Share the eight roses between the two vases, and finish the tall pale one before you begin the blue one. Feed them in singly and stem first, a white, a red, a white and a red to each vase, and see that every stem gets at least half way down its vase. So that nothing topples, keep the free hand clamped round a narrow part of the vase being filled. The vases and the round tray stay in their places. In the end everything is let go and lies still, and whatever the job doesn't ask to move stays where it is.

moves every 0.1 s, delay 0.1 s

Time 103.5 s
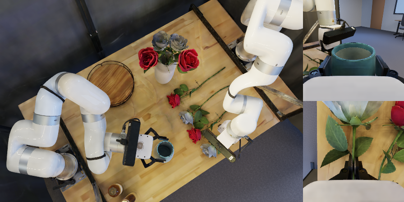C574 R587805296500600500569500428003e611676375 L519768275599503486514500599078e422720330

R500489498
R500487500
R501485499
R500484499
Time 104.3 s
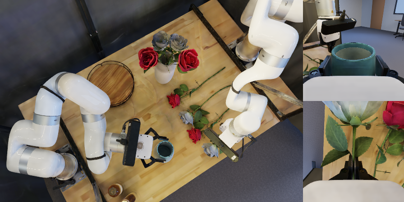C574 R587797296500600500570500428003e613674379 L519768275599503486514500599078e422720330

hold
R500499497e500500499
R497496490496499500497e500500500
R492490479491498501497e501499501
R486484471487497502497e501499501
R481476462483496504497e501499502
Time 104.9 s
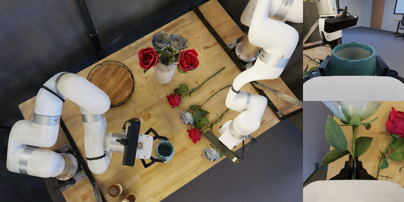C574 R584794287499599488572492431003e613674379 L519768275599503486514500599078e422720330

R475468458480495506497e502499502
R469460456478495509497e502499502
R462451457477496512497e502499502
R457443460476497514497e502499502
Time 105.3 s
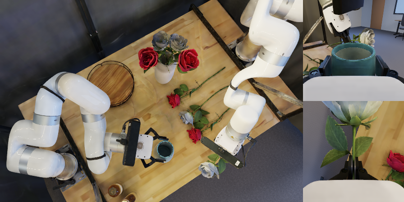C574 R572777268489589456579482442003e614674380 L519768275599503486514500599078e422720330

R452434466476498517497e502499502
R449428474477500520497e502498503
R447423483478502522497e502498503
R448421494480504524497e503498503
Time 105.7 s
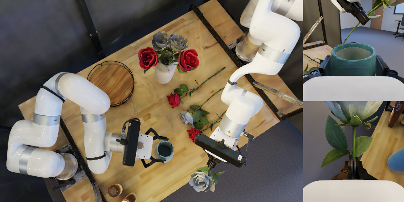C574 R551747256467562429585487449004e615673381 L519768275599503486514500599078e422720330

R450421504482506525497e503498503
R452423515485508525497e503498503
R455428524487511524497e502499503
R464433527489511522496e501499503
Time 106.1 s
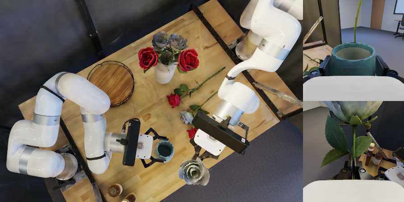C574 R531714261441527424580506440004e616672382 L519768275599503486514500599078e422720330

R472443528491510519496e501499503
R477452529493510516496e501499502
R481463527495510513496e501499501
R488472519496507509496e501500501
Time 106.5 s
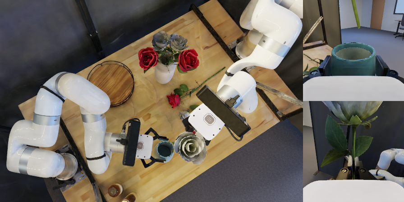C574 R521694273427503432567518428004e616672383 L519768275599503486514500599078e422720330

R494485511498504505496e500500501
R497494505e500500501
hold
hold
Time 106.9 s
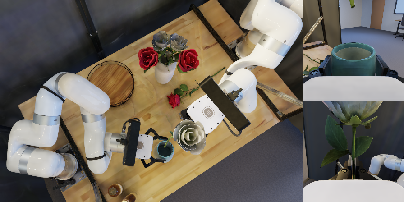C574 R519690276424498435564519426004e616672383 L519768275599503486514500599078e422720330

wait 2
R499506499
R498512499501499499496
R497517499
R496515500
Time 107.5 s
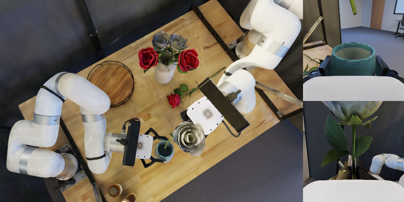C574 R519693275425499434565519426004e615673382 L519768275599503486514500599078e422720330

R497514498
R497513498501500498496
R496514497501500497496
R494513497
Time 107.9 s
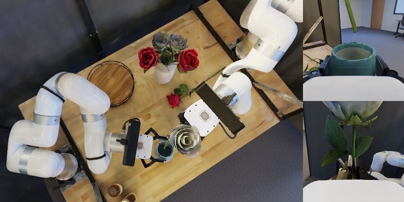C574 R518698274425501434565518427004e614673380 L519768275599503486514500599078e422720330

R494514496502500498496
R494514496502500497496
R495512497
R494514497501499498496
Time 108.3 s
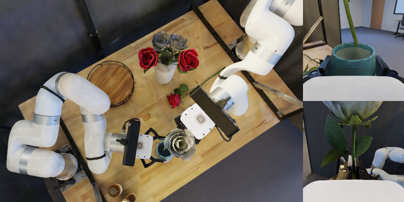C574 R515704273425505434566517427004e613675377 L519768275599503486514500599078e422720330

R495513497
R494511497501500498496
R493511495502500497496
R493511495502500496496
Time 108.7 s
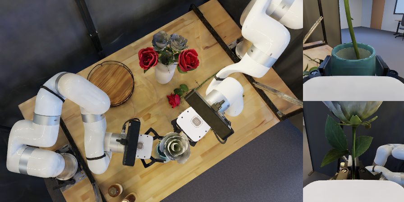C574 R513709271426509433567516428004e611676376 L519768275599503486514500599078e422720330

R492510495501500496496
R492511495501499496496
R492512495502499497496
R492511495502500497496
